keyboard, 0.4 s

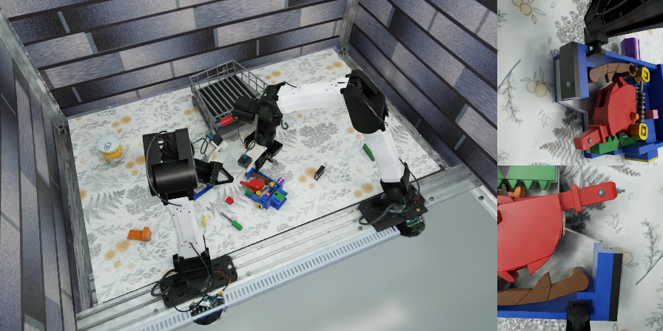R 32 906 669, -13 97 -19, -81 1 58, 11. L -59 905 610, 80 59 11, 55 -65 -51, 0. Camera 955, 0 81 59, 100 0 0

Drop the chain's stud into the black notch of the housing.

R> a1 f1 q1 x5
